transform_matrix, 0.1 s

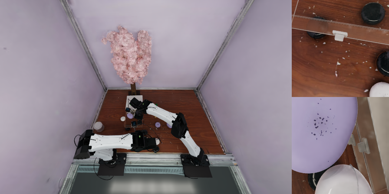R 304 129 119, 23 23 -95, 96 -23 17, 45. L 125 138 158, 58 21 -79, 24 -97 -8, 60. Camera -116 50 876, 64 2 -77, 1 -100 -1
right matrix: 0.176 0.958 0.226 0.304 0.946 -0.228 0.232 0.129 0.274 0.173 -0.946 0.119; gripper: 0.045
left matrix: 0.781 0.241 0.576 0.125 0.145 -0.967 0.209 0.138 0.608 -0.080 -0.790 0.158; gripper: 0.060

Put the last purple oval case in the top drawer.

right matrix: 0.179 0.956 0.230 0.301 0.938 -0.237 0.252 0.124 0.295 0.171 -0.940 0.165; gripper: 0.043
left matrix: 0.835 0.095 0.542 0.116 0.043 -0.993 0.107 0.105 0.549 -0.066 -0.833 0.155; gripper: 0.061
